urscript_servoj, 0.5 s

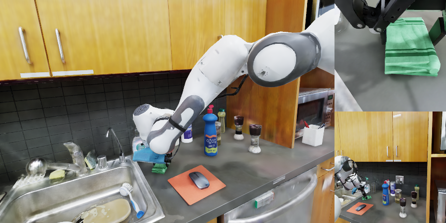R joints 41 53 -12 -80 -22 137 91, 675 339 18, 31 -28 -91, -66 -75 0, 62. Camera -21 575 441, 90 -38 -21, -40 -91 -8
servoj([0.7204, 0.9317, -0.2158, -1.3967, -0.3918, 2.3902, 1.5898])
rq_move(73)

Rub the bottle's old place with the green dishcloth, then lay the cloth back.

servoj([0.7114, 0.8350, -0.2185, -1.4878, -0.4080, 2.4087, 1.5495])
rq_move(192)
